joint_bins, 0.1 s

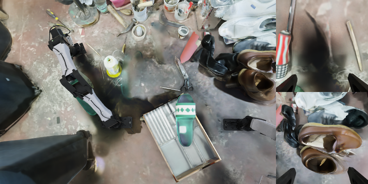R joints -12 77 100 -84 -5 -12, 281 -421 314, 47 1 -88, 2 -100 0, 92. L joints 31 136 126 -70 2 5, 434 633 78, 14 6 -99, 42 -91 1, 91. Camera 71 157 1011, 12 9 -99, 1 -100 -9

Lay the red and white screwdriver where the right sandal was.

128 128 128 128 128 128 255 134 124 119 136 132 140 254
